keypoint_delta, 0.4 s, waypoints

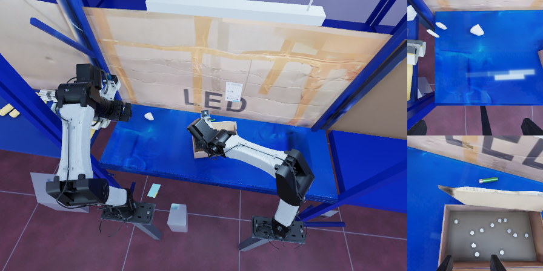R 32 772 494, -5 72 69, 99 -4 12, 38. L -301 619 488, 5 89 46, 99 1 -14, 95. Camera 938, 2 84 54, 100 -3 0

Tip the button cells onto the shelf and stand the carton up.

R444555515498475521489479518
